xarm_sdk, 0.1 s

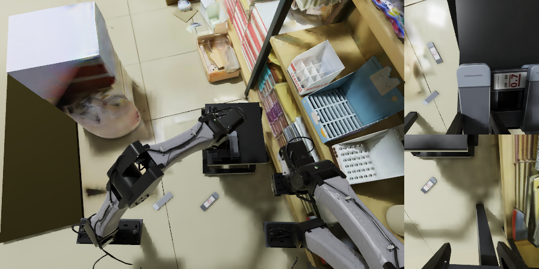R 155 -266 391, -1 0 -100, 7 -100 0, 56. L 324 -28 353, 19 -1 -98, 2 -100 1, 31. Camera 72 8 1158, 33 0 -94, 2 -100 0
right.set_servo_cartesian([155.3, -266.4, 390.9, -179.8, 0.5, 3.9])
right.set_gripper_position(513)
left.set_servo_cartesian([323.8, -28.5, 352.7, 179.3, -11.0, 1.3])
left.set_gripper_position(289)

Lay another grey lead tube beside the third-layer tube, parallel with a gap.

right.set_servo_cartesian([147.4, -278.3, 393.0, -180.4, 0.2, 3.8])
right.set_gripper_position(516)
left.set_servo_cartesian([317.9, -36.5, 357.9, 180.4, -8.6, 2.2])
left.set_gripper_position(0)
